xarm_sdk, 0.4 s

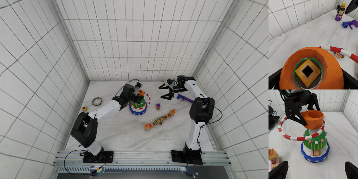R 410 -152 229, 0 95 -32, 100 -1 -1, 92. L 398 24 216, 65 -54 -52, -65 -76 -2, 79. Camera -129 61 893, 65 0 -76, 0 -100 0
right.set_servo_cartesian([409.5, -151.8, 229.4, -177.9, -71.3, 87.6])
right.set_gripper_position(844)
left.set_servo_cartesian([397.7, 24.1, 215.7, -178.3, -58.4, -41.8])
left.set_gripper_position(727)

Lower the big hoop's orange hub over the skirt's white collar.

right.set_servo_cartesian([409.4, -151.8, 229.5, -177.9, -71.3, 87.6])
right.set_gripper_position(847)
left.set_servo_cartesian([399.0, 24.1, 209.7, -177.5, -57.6, -42.1])
left.set_gripper_position(346)
